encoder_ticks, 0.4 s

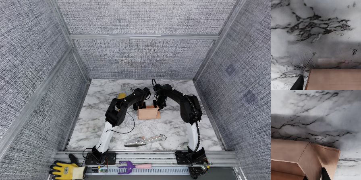R joints 23 126 100 -68 -12 18, 354 -112 31, -16 15 -98, 7 -98 -16, 14. L joints -37 133 108 -65 -3 -37, 363 42 16, 4 4 -100, 0 -100 -4, 40. Camera -124 72 881, 64 0 -77, 0 -100 0
2314,3487,3189,1269,1913,2254,14,1629,3560,3275,1313,2013,1624,40

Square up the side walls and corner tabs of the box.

2311,3471,3146,1319,1850,2245,8,1627,3575,3266,1338,2008,1621,40
